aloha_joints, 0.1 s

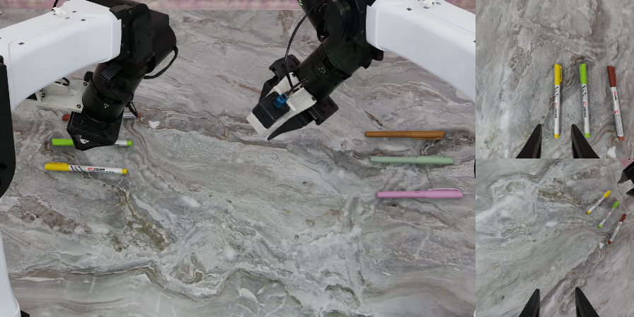R joints 26 114 95 -62 -38 -111, 322 -30 148, -16 61 -78, 67 65 37, 33. L joints -23 113 89 -78 -28 -114, 327 248 107, 1 51 -86, 100 -3 -1, 28. Camera -111 0 724, 54 2 -84, 2 -100 -1
[-0.408, 1.971, 1.546, -1.355, -0.488, -1.984, 0.31, 0.459, 1.981, 1.659, -1.076, -0.660, -1.944, 0.36]

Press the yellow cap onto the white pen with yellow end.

[-0.409, 1.964, 1.550, -1.350, -0.484, -1.975, 0.31, 0.459, 1.981, 1.659, -1.076, -0.660, -1.944, 0.36]
